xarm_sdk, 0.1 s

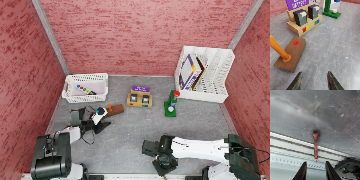R 45 -93 56, -19 -11 -97, 43 -90 2, 37. L 308 217 80, 51 -74 -45, -82 -57 0, 45. Camera -128 71 884, 64 -2 -77, 0 -100 2
right.set_servo_cartesian([44.8, -92.8, 56.2, 179.0, 12.8, 25.0])
right.set_gripper_position(335)
left.set_servo_cartesian([307.5, 216.8, 79.6, -179.8, -63.3, -55.7])
left.set_gripper_position(408)

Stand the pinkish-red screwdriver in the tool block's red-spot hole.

right.set_servo_cartesian([30.0, -101.3, 61.8, 180.2, 16.5, 25.8])
right.set_gripper_position(328)
left.set_servo_cartesian([307.5, 216.7, 79.5, -179.7, -63.3, -55.8])
left.set_gripper_position(411)
